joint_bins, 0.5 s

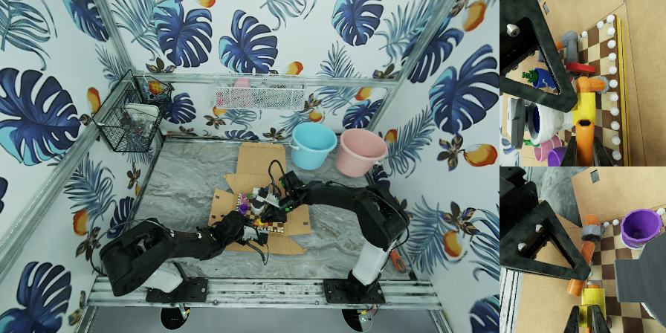R joints 34 106 61 -25 -46 -31, 245 3 79, -22 74 -63, 90 -10 -43, 13. L joints -44 80 18 27 -5 65, 231 53 68, 58 -56 -58, -66 9 -75, 14. Camera -135 84 854, 64 -2 -76, 0 -100 3

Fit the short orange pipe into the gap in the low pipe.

128 128 128 128 128 128 25 137 124 125 127 137 132 24
